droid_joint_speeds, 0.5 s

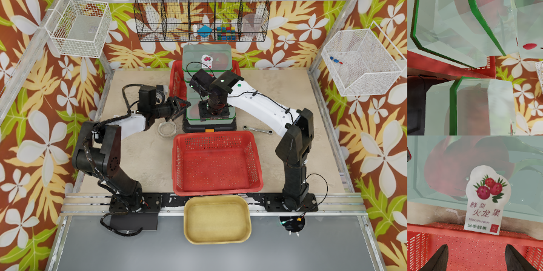R joints 49 112 112 -75 7 40, 293 4 189, 25 10 -96, 16 -99 -6, 58. L joints -12 91 46 12 43 -51, 373 111 145, 45 -79 -40, -3 -47 88, 47. Camera -185 27 887, 49 1 -87, 0 -100 -1

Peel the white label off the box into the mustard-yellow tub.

[0.05, 0.03, -0.06, 0.05, 0.02, 0.04, 0.38, 0.00, 0.00, 0.00, 0.00, 0.00, 0.00, 0.54]
